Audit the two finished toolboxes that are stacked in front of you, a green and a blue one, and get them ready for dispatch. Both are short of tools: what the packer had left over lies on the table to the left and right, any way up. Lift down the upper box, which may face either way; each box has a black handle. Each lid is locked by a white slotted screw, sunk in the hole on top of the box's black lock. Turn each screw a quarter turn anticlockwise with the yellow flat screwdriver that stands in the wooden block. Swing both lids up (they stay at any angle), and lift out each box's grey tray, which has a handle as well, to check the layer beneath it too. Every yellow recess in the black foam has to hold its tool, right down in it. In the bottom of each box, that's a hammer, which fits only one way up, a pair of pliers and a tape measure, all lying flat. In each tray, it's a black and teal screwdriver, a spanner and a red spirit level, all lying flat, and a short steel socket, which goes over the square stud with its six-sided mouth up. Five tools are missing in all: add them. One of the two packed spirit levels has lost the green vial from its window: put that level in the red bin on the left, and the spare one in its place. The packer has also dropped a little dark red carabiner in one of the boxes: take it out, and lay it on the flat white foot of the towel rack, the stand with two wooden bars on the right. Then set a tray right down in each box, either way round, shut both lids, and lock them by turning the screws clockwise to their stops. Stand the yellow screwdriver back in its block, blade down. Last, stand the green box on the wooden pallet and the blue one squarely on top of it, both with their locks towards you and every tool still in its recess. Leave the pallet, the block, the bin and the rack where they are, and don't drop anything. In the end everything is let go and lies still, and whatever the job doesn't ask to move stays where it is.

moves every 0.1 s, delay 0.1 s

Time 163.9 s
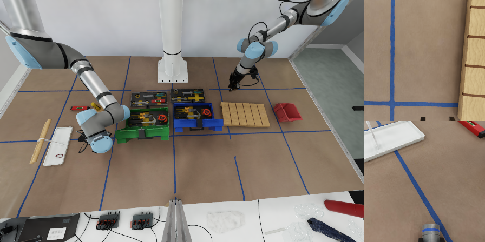C566 R384698299449583524543500590023 L598678395500600500506500400031

R510449526483507495490
R515450540475510492490
R523460557468514488490
R529469571464516486490
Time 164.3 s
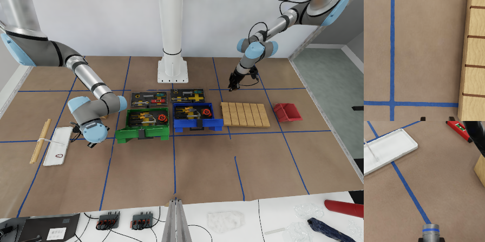C566 R386687303453587516547509588023 L598678395500600500506500400031

R535479580462518483490
R537486586462519482490
R539490588461519481490
R540492589462519480490
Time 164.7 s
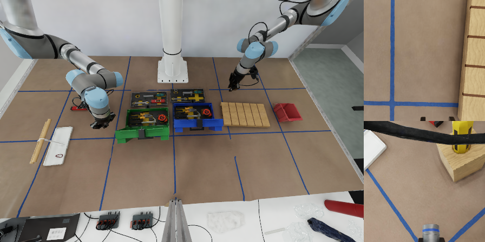C566 R395682324467594490563530572023 L598678395500600500506500400031

R541493590462519478490
R541493590463518477490
R541493589464518474490
R541493589466517472490
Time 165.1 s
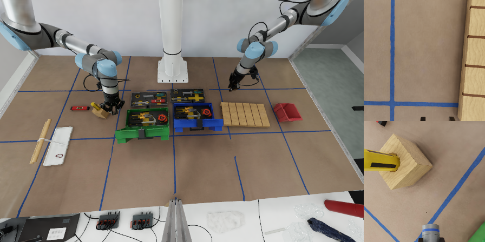C566 R403682343478592468576537553023 L598678395500600500506500400031

R541493589467516470490
R541492589467516469490
R541493589467515468490
R540494589467515467490
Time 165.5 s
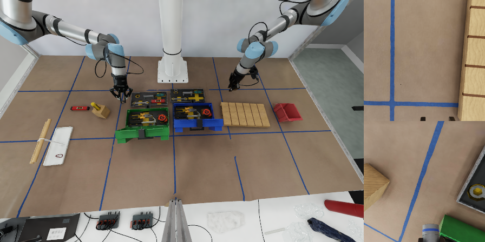C566 R412681364492583444590530531023 L598678395500600500506500400031

R536499579470513469490
R532504570473511471490
R524517553479508477490
R517530538483506481490
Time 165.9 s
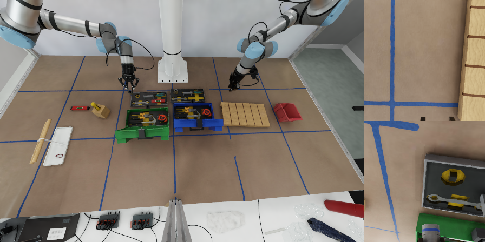C566 R421681383503566425598512514023 L598678395500600500506500400031

R511535524489503487490
R507537514493502492490
R504532507496501496490
R502527504
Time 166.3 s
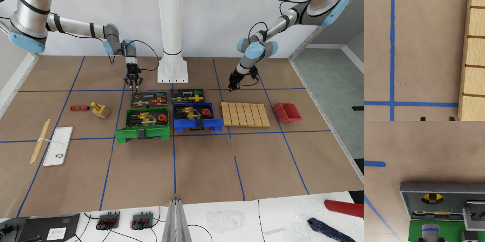C566 R424688390507557418600501510023 L598678395500600500506500400031

R501519502
R501512501
R500506500
R500503500
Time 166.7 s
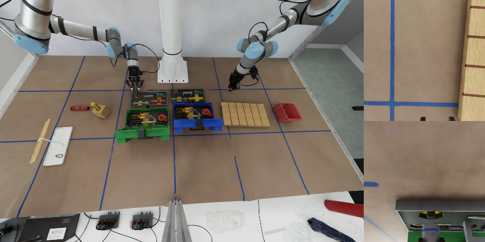C566 R424694391508556417600500509023 L598678395500600500506500400031

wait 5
R501501500
R501502500
R501503501
R500502501
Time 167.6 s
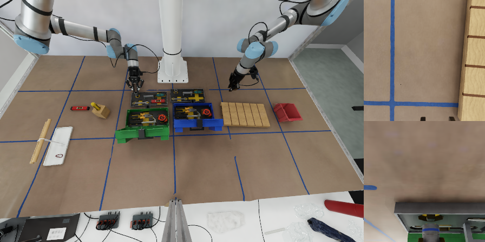C566 R424694391508556417600500509023 L598678395500600500506500400031

R500503501
R500503501
R500504501
R500504501
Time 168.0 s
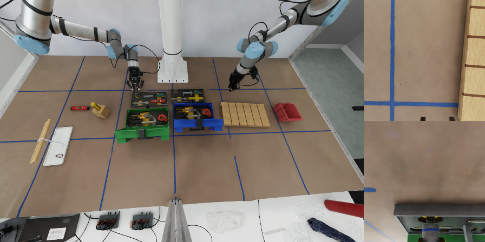C566 R424695391508556417600500509023 L598678395500600500506500400031

R500504500
R500504500
R500504500
R500504500
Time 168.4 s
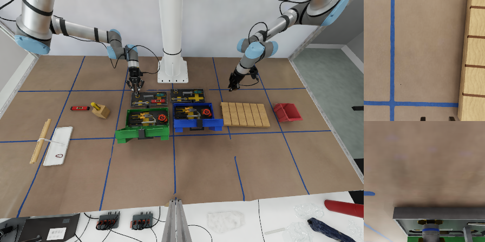C566 R424696391508556417600500509023 L598678395500600500506500400031

R500504500
R500504500
R500504500
R500504501
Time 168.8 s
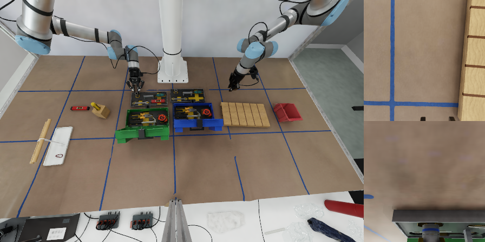C566 R424697391508556417600500509023 L598678395500600500506500400031

R500504501
R499504501
R499504500
R499503500
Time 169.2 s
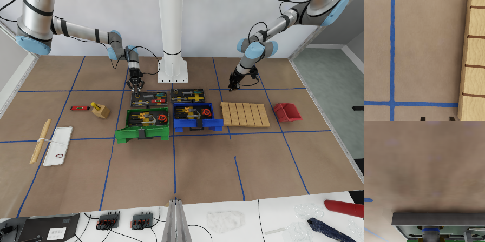C566 R424698391508556417600500509023 L598678395500600500506500400031

R500503500
hold
hold
hold
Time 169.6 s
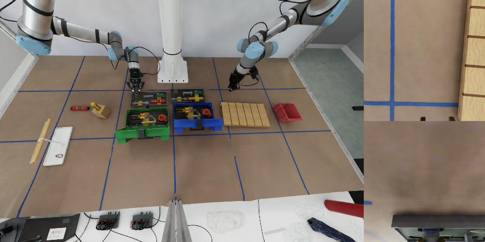C566 R424698391508556417600500509023 L598678395500600500506500400031

hold
hold
R500500500501499500514
R500500500501500500513
R499500500500500500513
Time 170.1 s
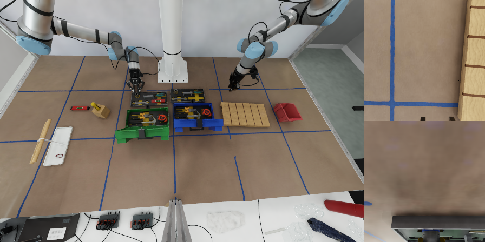C566 R424699391508556417600500509023 L598678395500600500506500400031

R499500500500500500513
R499499500500500500513
hold
hold
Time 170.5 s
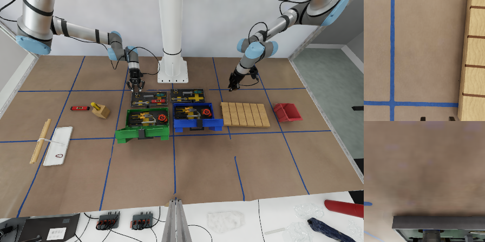C566 R424699391508556418600500510036 L598678395500600500506500400031

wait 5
R500494500
R500487500
R500476500
R500467500
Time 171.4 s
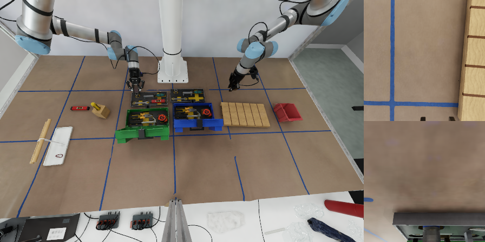C566 R424697391508556418600500510036 L598678395500600500506500400031

R494465498501498502500
R489466496503496504500
R470476489508489511500
R452486484513482517500
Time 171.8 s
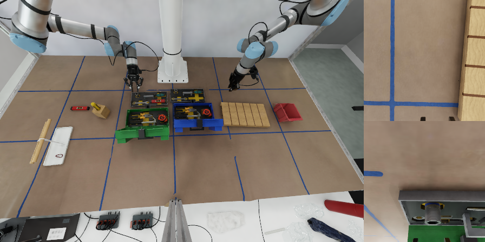C566 R423689391508557418599501511036 L598678395500600500506500400031

R433495476518475524500
R419500472522469529500
R410503469525465532500
R405504468526463533500
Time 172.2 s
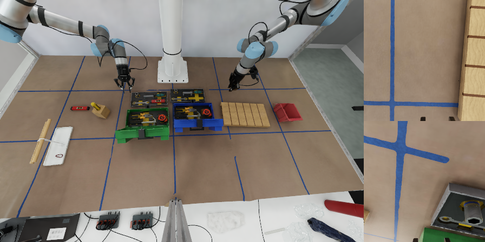C566 R408688385510569429594517529036 L598678395500600500506500400031

R403504468527461532500
R401504469527459530500
R400505469527456526500
R399505469528454521500
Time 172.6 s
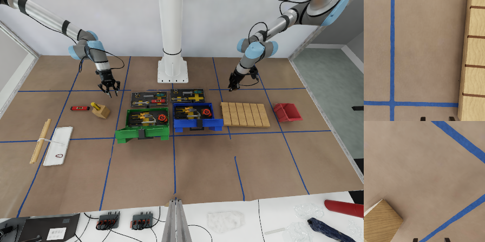C566 R385689377507586449573531562036 L598678395500600500506500400031

R399505469528452517500
R399504469529452515500
R404503469528453513500
R407503469528454512500
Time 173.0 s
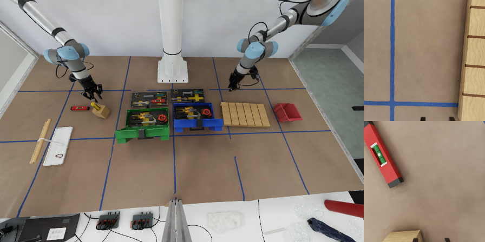C566 R361691369505596473538523590036 L598678395500600500506500400031

R421504474524461509500
R435506478520468507500
R456510485514479504500
R473514491508487502500
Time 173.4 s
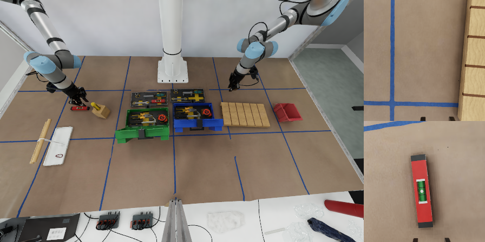C566 R341693362501600495504505600036 L598678395500600500506500400031

R486512495504493501500
R493509497502497500500
R496505498
R498503499
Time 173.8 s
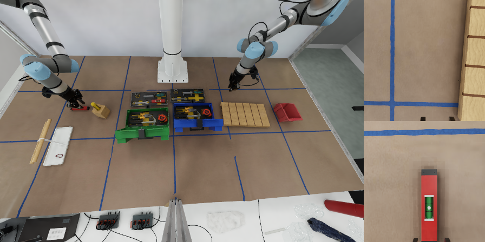C566 R336695361500600500496500600036 L598678395500600500506500400031

hold
hold
hold
hold
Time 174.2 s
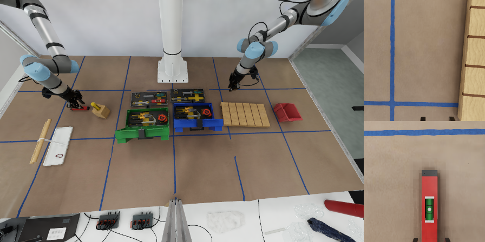C566 R336696361500600500496500600036 L598678395500600500506500400031

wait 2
R490503499500500500506
R479506499500500500506
R475510499500500500506
R473513499500500500506
